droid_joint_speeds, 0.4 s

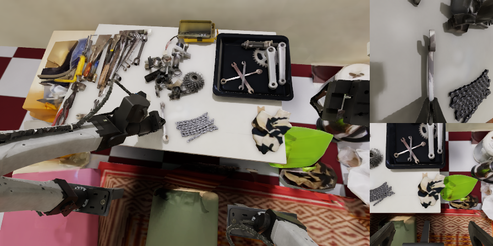R joints -14 77 97 -83 -6 -12, 274 -347 308, 47 1 -88, 0 -100 -1, 93. L joints -37 97 41 2 4 -58, 298 61 21, 42 -41 -81, 21 -82 53, 6. Camera 102 -84 618, 32 9 -94, 12 -99 -6

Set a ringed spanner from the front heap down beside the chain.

[0.00, 0.00, 0.00, 0.00, 0.00, 0.00, 0.00, 0.00, 0.01, 0.01, 0.00, 0.00, 0.00, 1.00]
